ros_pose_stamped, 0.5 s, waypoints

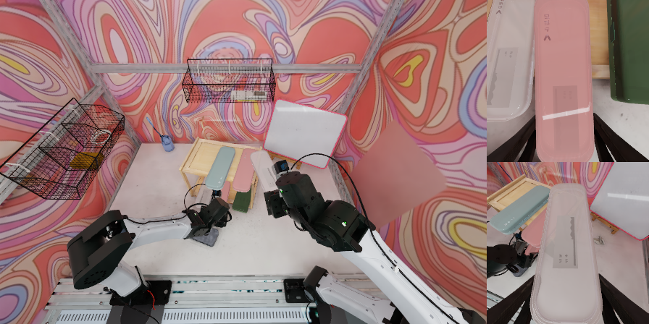R 233 -165 293, 71 21 -67, 30 -95 1, 69. L 287 58 28, 59 -10 -80, -19 -98 -1, 69. Camera -50 -59 795, 63 0 -77, -1 -100 0
right_pose: {position: {x: 0.2326, y: -0.1649, z: 0.2933}, orientation: {x: -0.904, y: -0.140, z: -0.400, w: 0.055}}
right_gripper: {position: 0.0689}
left_pose: {position: {x: 0.2868, y: 0.0578, z: 0.0277}, orientation: {x: 0.944, y: -0.091, z: 0.317, w: 0.023}}
left_gripper: {position: 0.0688}

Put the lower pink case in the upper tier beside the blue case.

right_pose: {position: {x: 0.2327, y: -0.1648, z: 0.2933}, orientation: {x: -0.904, y: -0.140, z: -0.400, w: 0.055}}
right_gripper: {position: 0.0287}
left_pose: {position: {x: 0.2832, y: 0.0581, z: 0.0382}, orientation: {x: 0.942, y: -0.089, z: 0.323, w: 0.029}}
left_gripper: {position: 0.0280}
